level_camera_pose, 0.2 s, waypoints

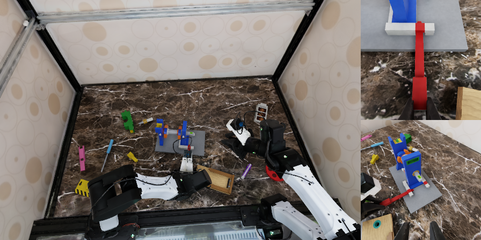R 177 727 381, -69 51 51, 60 0 80, 23. L 28 900 322, 8 72 69, 99 -2 -10, 15. Camera 927, 0 84 54, 100 0 0
R544682345431551551560500580023 L507725330508572569599498490015

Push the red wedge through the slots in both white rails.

R544682345431551551560500580024 L507725332508572569599499490000
